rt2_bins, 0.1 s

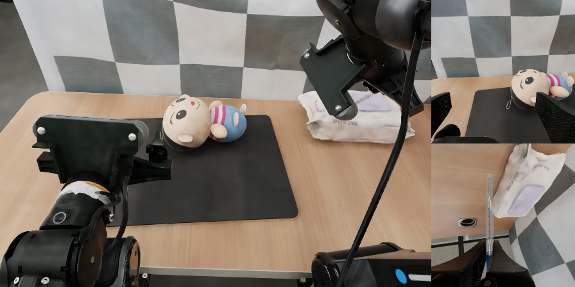R 261 -240 206, 42 -55 -72, 91 32 28, 7. L 177 160 153, 98 3 -21, 1 -100 -6, 100. Camera -156 11 467, 72 2 -69, 4 -100 1

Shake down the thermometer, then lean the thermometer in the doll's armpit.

0 131 127 120 129 134 125 255 128 128 128 128 128 128 0
